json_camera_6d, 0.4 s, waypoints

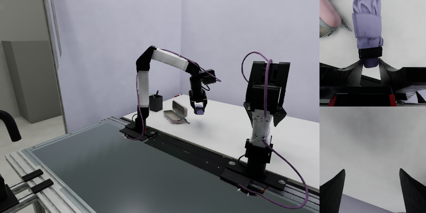R 464 80 895, 11 69 72, -99 13 2, 93. L 223 19 1119, 22 72 65, 97 -15 -17, 39. Camera 511, 0 -94 -34
{"right": {"position": [0.464, 0.080, 0.895], "rotation": [0.075, 0.711, -0.699, -0.992, 0.127, 0.023], "gripper": 0.093}, "left": {"position": [0.223, 0.019, 1.119], "rotation": [0.025, -0.675, 0.737, 0.974, -0.149, -0.169], "gripper": 0.039}}

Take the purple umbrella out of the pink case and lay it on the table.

{"right": {"position": [0.464, 0.080, 0.895], "rotation": [0.075, 0.712, -0.698, -0.992, 0.127, 0.023], "gripper": 0.093}, "left": {"position": [0.260, 0.061, 1.146], "rotation": [0.024, -0.701, 0.713, 0.956, -0.192, -0.222], "gripper": 0.000}}
